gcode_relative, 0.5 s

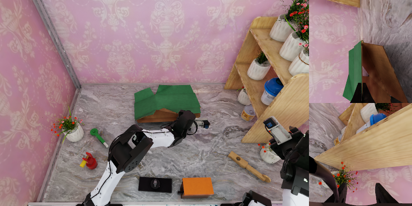R 212 -403 305, 83 -38 -42, 12 -60 79, 46. L 449 -110 103, 87 -35 -35, -37 0 -93, 3. Camera -117 69 891, 62 0 -78, 0 -100 0

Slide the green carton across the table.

T1 G91 G1 X0.0 Y0.0 Z0.0 A0.0 B0.0 C0.0 S45.4
T2 G91 G1 X-4.9 Y-45.4 Z-1.0 A0.0 B-0.3 C6.4 S0.0
